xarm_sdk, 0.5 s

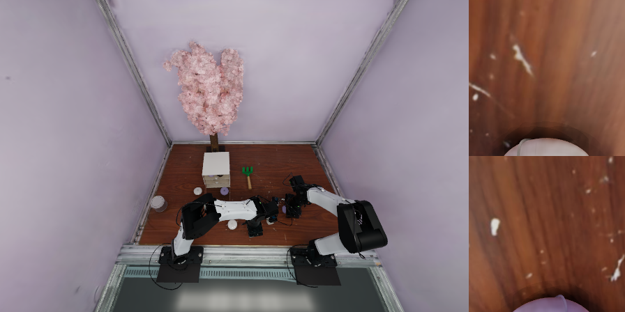R 221 -232 16, 4 17 -99, 99 -16 1, 70. L 124 -31 25, 0 0 -100, -98 -18 0, 70. Camera -116 50 876, 64 2 -77, 1 -100 -1
right.set_servo_cartesian([220.5, -232.3, 16.5, 179.6, -9.9, 80.7])
right.set_gripper_position(681)
left.set_servo_cartesian([123.8, -31.4, 24.8, 179.9, 0.0, -79.6])
left.set_gripper_position(679)

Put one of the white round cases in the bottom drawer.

right.set_servo_cartesian([220.5, -232.6, 16.5, 179.5, -9.9, 80.7])
right.set_gripper_position(687)
left.set_servo_cartesian([123.7, -28.3, 16.9, 179.9, 0.0, -79.4])
left.set_gripper_position(684)
